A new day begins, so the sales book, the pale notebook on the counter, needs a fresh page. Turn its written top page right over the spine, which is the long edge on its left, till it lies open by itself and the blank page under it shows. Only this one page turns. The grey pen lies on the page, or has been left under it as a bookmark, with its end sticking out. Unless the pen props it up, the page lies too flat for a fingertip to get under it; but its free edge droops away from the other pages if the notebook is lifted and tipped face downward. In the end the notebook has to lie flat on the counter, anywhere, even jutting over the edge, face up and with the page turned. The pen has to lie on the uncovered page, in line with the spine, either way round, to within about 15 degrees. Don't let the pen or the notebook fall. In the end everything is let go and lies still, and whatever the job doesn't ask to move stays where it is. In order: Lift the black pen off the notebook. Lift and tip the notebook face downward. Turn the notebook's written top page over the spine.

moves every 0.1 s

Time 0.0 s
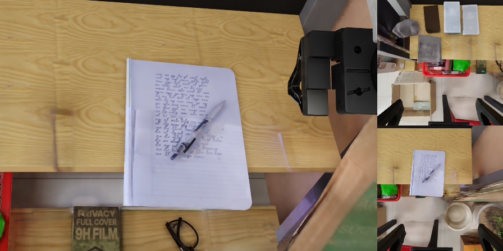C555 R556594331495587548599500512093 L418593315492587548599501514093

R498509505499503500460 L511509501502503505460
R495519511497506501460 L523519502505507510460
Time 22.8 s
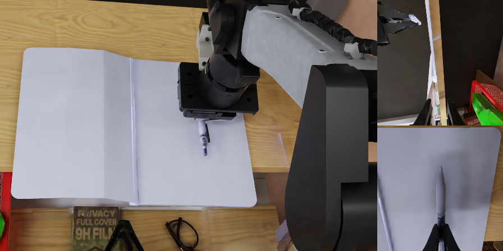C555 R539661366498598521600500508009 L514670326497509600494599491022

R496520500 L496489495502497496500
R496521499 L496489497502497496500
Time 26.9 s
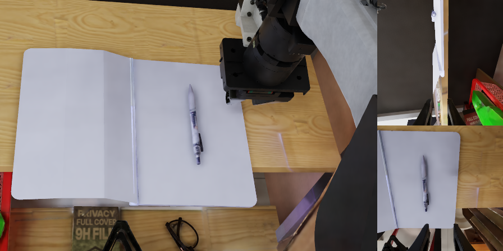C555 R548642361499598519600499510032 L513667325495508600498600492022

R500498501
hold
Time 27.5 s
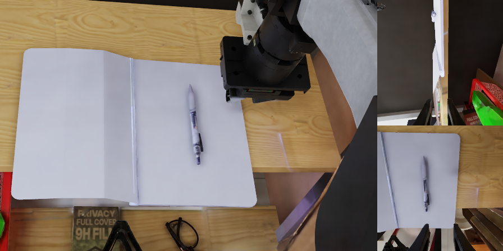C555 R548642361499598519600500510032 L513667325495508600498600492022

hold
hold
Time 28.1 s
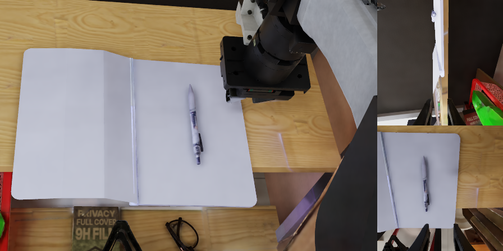C555 R548642361499598519600500510032 L513667325495508600498600492022

done
